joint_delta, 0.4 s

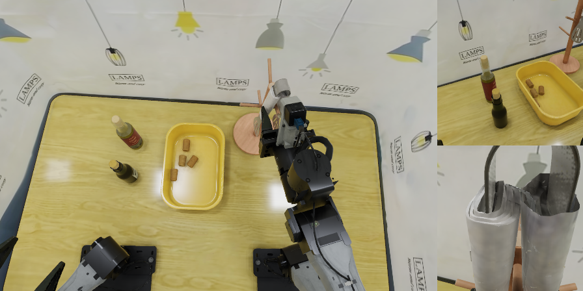R joints 17 46 36 1 6 0, 317 -150 287, 97 19 -16, 20 -98 1, 46. L joints -41 6 79 -91 -16 -3, 26 268 326, 87 -39 -29, -42 -91 -4, 92. Camera 64 -39 840, 30 1 -95, 2 -100 0

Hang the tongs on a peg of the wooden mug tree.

R498494478507497501499 L500500500500500500501
